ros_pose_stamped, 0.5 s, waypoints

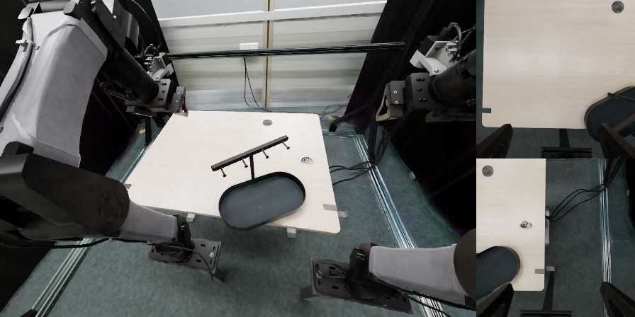R 272 -274 309, 47 1 -88, 1 -100 -1, 92. L 270 279 303, 44 0 -90, 1 -100 1, 92. Camera -87 -1 556, 63 19 -75, 18 -98 -9
right_pose: {position: {x: 0.2724, y: -0.2738, z: 0.3088}, orientation: {x: -0.970, y: -0.001, z: -0.242, w: 0.006}}
right_gripper: {position: 0.0920}
left_pose: {position: {x: 0.2703, y: 0.2793, z: 0.3035}, orientation: {x: 0.974, y: 0.007, z: 0.225, w: 0.002}}
left_gripper: {position: 0.0920}

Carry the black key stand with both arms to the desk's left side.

right_pose: {position: {x: 0.2685, y: -0.2530, z: 0.2745}, orientation: {x: -0.965, y: -0.001, z: -0.262, w: 0.007}}
right_gripper: {position: 0.0853}
left_pose: {position: {x: 0.2342, y: 0.2577, z: 0.2738}, orientation: {x: 0.976, y: 0.063, z: 0.208, w: -0.008}}
left_gripper: {position: 0.0807}
